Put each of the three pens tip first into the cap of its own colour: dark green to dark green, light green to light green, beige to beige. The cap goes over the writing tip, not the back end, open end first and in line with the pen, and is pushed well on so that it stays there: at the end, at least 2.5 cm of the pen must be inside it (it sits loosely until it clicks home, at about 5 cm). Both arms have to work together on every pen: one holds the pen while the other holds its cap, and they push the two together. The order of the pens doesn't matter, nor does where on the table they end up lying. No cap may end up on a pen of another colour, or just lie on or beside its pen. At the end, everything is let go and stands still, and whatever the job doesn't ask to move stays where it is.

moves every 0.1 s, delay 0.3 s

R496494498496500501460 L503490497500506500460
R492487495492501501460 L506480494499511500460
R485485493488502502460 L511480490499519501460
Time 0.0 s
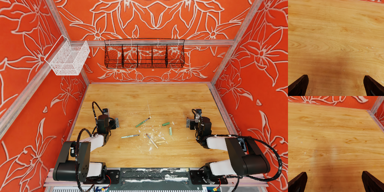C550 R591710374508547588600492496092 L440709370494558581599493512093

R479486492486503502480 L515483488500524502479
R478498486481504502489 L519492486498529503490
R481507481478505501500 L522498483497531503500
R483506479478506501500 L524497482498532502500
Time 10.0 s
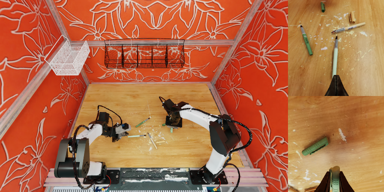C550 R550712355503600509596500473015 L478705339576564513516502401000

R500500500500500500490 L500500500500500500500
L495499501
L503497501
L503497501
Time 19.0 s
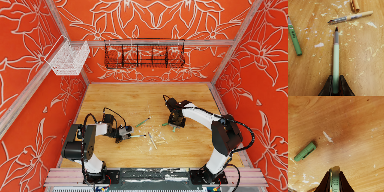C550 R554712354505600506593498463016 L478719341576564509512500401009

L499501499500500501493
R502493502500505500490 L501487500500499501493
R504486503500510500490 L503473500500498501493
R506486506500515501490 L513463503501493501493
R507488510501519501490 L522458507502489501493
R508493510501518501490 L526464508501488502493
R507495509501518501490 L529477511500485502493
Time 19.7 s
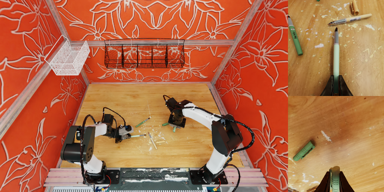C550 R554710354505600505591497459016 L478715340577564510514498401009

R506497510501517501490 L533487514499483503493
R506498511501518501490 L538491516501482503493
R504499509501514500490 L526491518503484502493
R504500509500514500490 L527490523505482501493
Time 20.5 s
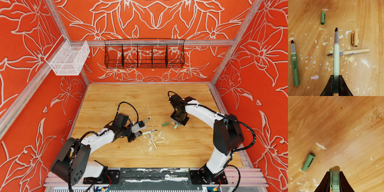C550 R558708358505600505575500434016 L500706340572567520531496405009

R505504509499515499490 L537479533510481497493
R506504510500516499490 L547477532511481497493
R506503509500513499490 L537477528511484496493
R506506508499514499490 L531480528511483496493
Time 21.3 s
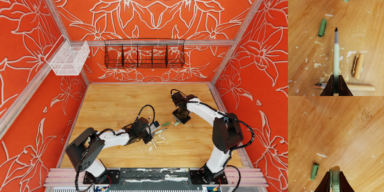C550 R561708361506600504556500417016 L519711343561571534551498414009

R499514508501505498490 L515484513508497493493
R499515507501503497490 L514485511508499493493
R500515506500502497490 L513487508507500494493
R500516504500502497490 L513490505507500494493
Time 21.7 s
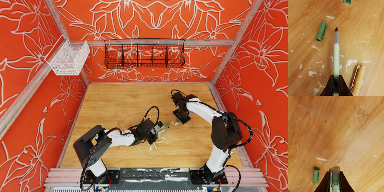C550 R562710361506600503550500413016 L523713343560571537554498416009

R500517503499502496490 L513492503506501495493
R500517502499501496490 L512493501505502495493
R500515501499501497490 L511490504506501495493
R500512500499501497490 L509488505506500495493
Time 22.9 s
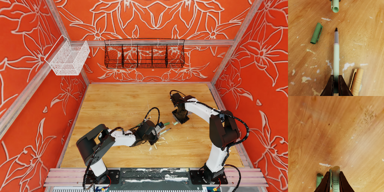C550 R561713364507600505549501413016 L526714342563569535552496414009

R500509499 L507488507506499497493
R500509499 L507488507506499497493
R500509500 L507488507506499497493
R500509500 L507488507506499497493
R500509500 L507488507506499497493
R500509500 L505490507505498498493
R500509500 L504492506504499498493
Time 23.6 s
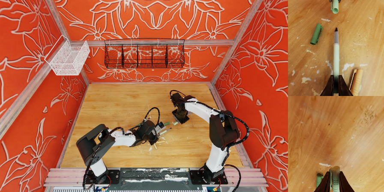C550 R561713364507600505549501413016 L526714342564568535551496414009

R500508500 L503493506504499499493
R500504500 L503493505503499499493
L502494505503499499493
L502494504503499499493
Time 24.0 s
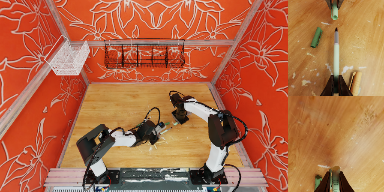C550 R561715363509600503549498413016 L527713343565567537551497414009

L502494504503499499493
L502494504
L502495504
L502495504
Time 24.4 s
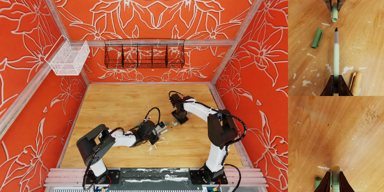C550 R561715364510599504549499413016 L527712343565566537552497414009

L502495504
L501495503
L501496503
L501496503
L502495503
L501496503
L501496503
L501496503
L501496503
L501496503
L501496502
L501496502
L501497501
L501497501
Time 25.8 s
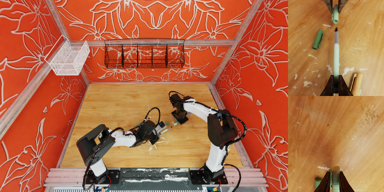C550 R561715364510599504548499413016 L527712344565566538552498415009

L502497501
R496503499 L499497504
R493505498501500501490 L497497506501499499493
R494506498 L497497506
R496505499 L499497505
R497501501 L498498504
R496500501 L498498504
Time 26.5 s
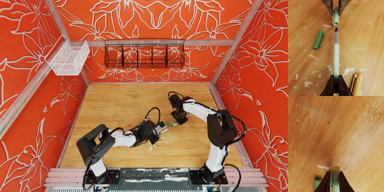C550 R560716363510599504549499413016 L527712344565565539552499415009

R494500499 L498498505
R492500498 L497498505
R492500497 L497498505
R490500496 L497498504500499500493
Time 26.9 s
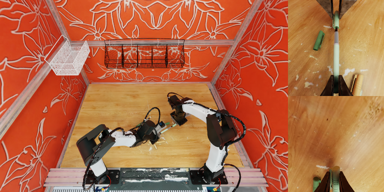C550 R559717363510599505549500413016 L527712344565565539552499415009

R488500495 L498497505
R488500495 L499496505
R491500496 L500495505
R495500498 L500495505
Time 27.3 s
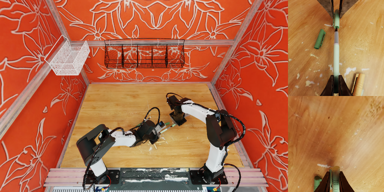C550 R558717362511599506549500413016 L526712344564566539553499415009

R497500499 L500495505
R497500499 L500495505
R497500498 L501495504
R497500498 L501495504
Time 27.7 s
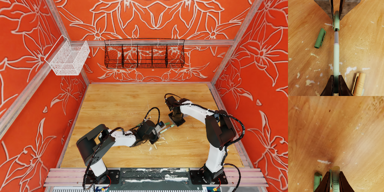C550 R556717362511599506549500413016 L526712344564566539553499415009

R498500499 L502495503
L502495503
L502495503
L501495503
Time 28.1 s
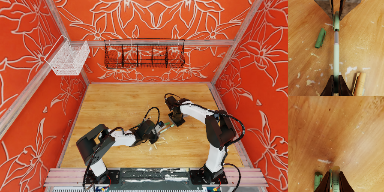C550 R556717362510599506548501413016 L526712344564566539553499415009

L501495503
L502495503
L502495503
L502495503
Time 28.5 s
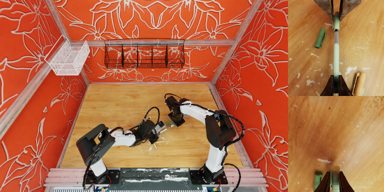C550 R555717361509599506548501413016 L526712344564566539553499415009

L502495503
L502495503
R493500496 L501497503
R486500492 L500499502
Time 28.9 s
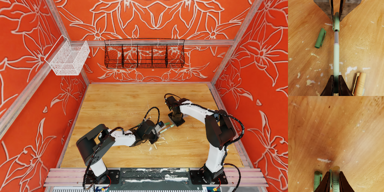C550 R555717361509599505548500412016 L526712344564566539553499415009

R479500488500499501490 L500500502501501497493
R477500486 L501501502502501497493
R485500490 L501501502502501497493
R488502490 L501501501502501498493
R489502490 L500502500
R492502492
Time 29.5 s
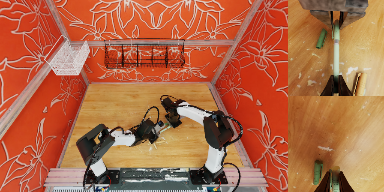C550 R548717358508600506549501413016 L526712345565566539553498415009

R493506493 L501506500
R493509494 L502508501
R493512494 L502510501
R493511494 L501509501
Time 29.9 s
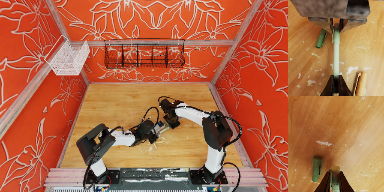C550 R547717357509599505548501412016 L526713345565565539552498415009

R494510494 L501509500
R496511495 L501509500
R497512495 L501510500
R497512496 L500510499
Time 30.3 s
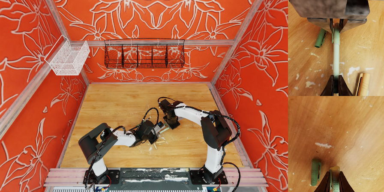C550 R547719357510599506548500412016 L526715345565565539552499415009

R497509496498499502518 L500507499501500499526
R497507495498499502518 L500505499501500499526
R497506496499499502515 L500505499500500499518
R498504497 L496511496
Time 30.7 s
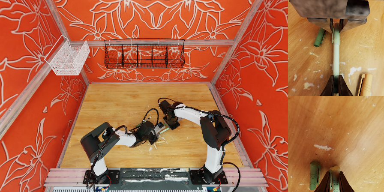C550 R547721357510599506548500412017 L526716346566564539552499415015

R499504497 L494514494497500504500
R499504497 L493515493497500504500
R499503497 L493516493496500504500
R499503498 L493516492496500504500
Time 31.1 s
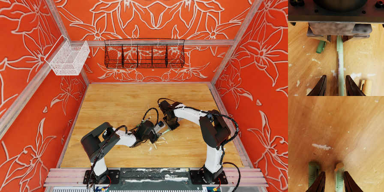C550 R547721357509599504548499412032 L528714347568560542552500415033

R499503498 L493516492496500505500
R499503498 L493517492496500505500
R499503498 L493517492496500505500
R499503498 L493517492496500504500
R499501498 L493516492496500504500
L493517492496500505500
R498498501 L493517491496500505500
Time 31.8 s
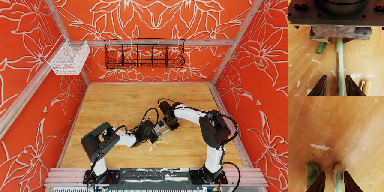C550 R547722356509600504548499412032 L528714347569560542552500415033

R499498501 L493517491496500505500
R499498501 L493517491496500505500
R499498500 L493517491496501505500
R499498500 L493517491496501505500
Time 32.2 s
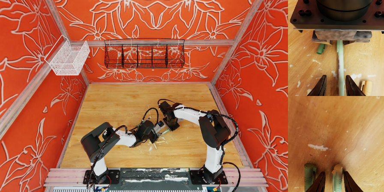C550 R547723356509600504549499413032 L528713347568559542553500415033

R499498500 L493517492496501505500
R499498500 L493517491496501505500
R500498500 L493517491496501505500
R500484500 L484503496496499505500
R500470501500501500500 L475489501496498505500
R499456502500503500500 L457476510496497505500
R497445506501506501500 L447465517497497504500
R498456505500507501500 L447479515496498504500
R501471502499508501500 L453498508494500506500
R503484500497508500500 L462512501493503506500
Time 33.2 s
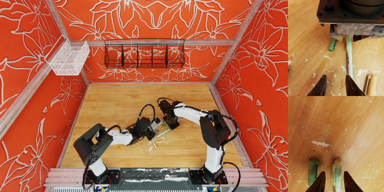C550 R546715357509600503548499412032 L517705354565559548559501419033

R503489502497508500500 L464514501493503505500
R501491506498509500500 L464509503495503503500
R501496506498508500500 L466506503496503502500
R503501505498509500500 L471507500496503502500
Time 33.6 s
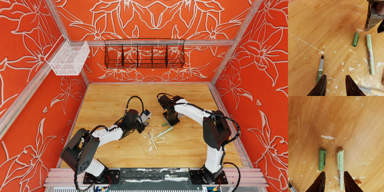C550 R545709358508600502543498410032 L502703361560562550563501423033

R503502505498508500500 L478509497496503502500
R503502507498508500500 L484509495496504501500
R502501506499507500500 L492508492496504500500
R502503508500506500500 L498512489496505500500
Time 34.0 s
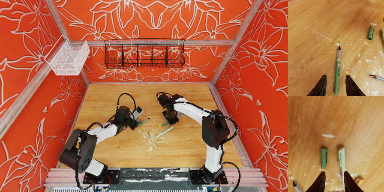C550 R544709358508600500539497408032 L491703366557564552566502425033

R502504509501505499500 L503516487496506500500
R502506511502505499500 L503519486496506500500
R502508512503504499500 L503522486495505500500
R502507513504504499500 L503522487495505500500
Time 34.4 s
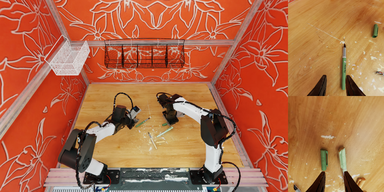C550 R544710359508600499536496407032 L489703367558563552565502424033

R503507513503504499500 L503520488496505500500
R505510511503504498500 L503519488496505499500
R506508509502504497500 L503517488496504499500
R507505508502504497500 L502514488496504500500
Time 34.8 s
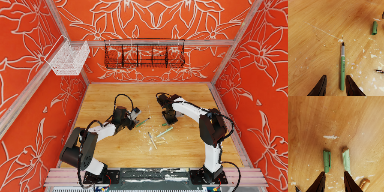C550 R543712361507600500535498406032 L489706367559563550564502423033

R508504506501504497500 L501512489496503500500
R508503506501503497500 L501511489496503500500
R508503506501503497500 L501512488495503500500
R508503505501503497500 L501512488495503500500
